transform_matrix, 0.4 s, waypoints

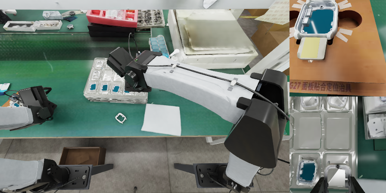R 353 15 117, 47 -1 -88, -4 -100 -1, 36. L 273 502 15, 29 69 -66, 92 -40 -1, 8. Camera 57 -4 565, 47 -1 -88, -1 -100 0
right matrix: 0.883 -0.042 0.467 0.353 -0.043 -0.999 -0.010 0.015 0.467 -0.011 -0.884 0.117; gripper: 0.036
left matrix: 0.271 0.917 0.293 0.273 0.599 -0.399 0.694 0.502 0.753 -0.013 -0.657 0.015; gripper: 0.008

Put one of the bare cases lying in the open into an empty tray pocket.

right matrix: 0.873 -0.064 0.484 0.353 -0.050 -0.998 -0.041 0.015 0.486 0.012 -0.874 0.114; gripper: 0.032
left matrix: 0.276 0.913 0.301 0.277 0.599 -0.408 0.689 0.502 0.752 -0.010 -0.659 0.015; gripper: 0.000
